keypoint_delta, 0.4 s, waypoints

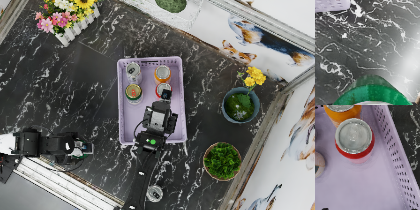R 17 1304 213, 13 84 53, 97 0 -25, 70. L -279 1345 86, 48 88 -1, -1 0 -100, 65. Camera 1483, 0 98 18, 100 0 0

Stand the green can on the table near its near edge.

R495499518493497504503496506 L492491491516490537518489456
